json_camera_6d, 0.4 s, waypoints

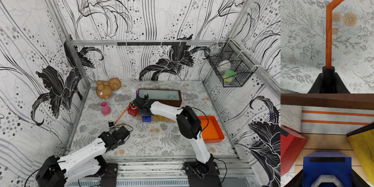R 49 139 981, 6 19 98, 100 0 -7, 68. L -155 304 842, -8 25 97, 95 -26 15, 17. Camera 908, 0 -64 -77
{"right": {"position": [0.049, 0.139, 0.981], "rotation": [0.014, -0.982, 0.187, 0.998, 0.001, -0.066], "gripper": 0.068}, "left": {"position": [-0.155, 0.304, 0.842], "rotation": [-0.292, -0.932, 0.217, 0.953, -0.265, 0.146], "gripper": 0.017}}

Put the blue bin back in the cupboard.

{"right": {"position": [0.040, 0.135, 0.985], "rotation": [0.027, -0.985, 0.172, 0.999, 0.023, -0.027], "gripper": 0.058}, "left": {"position": [-0.155, 0.304, 0.842], "rotation": [-0.291, -0.932, 0.217, 0.954, -0.264, 0.146], "gripper": 0.000}}
